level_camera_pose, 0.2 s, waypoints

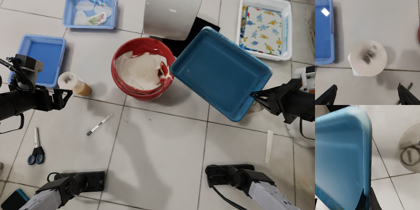R 304 345 97, -27 85 45, 67 50 -54, 3. L -346 407 127, 9 84 54, 99 0 -17, 92. Camera 557, 2 98 19, 100 -2 0
R576586274473585545567550446003 L413602282509584554599500483092

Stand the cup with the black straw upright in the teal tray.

R565585262462584539575553460000 L414602282509584554599500485092
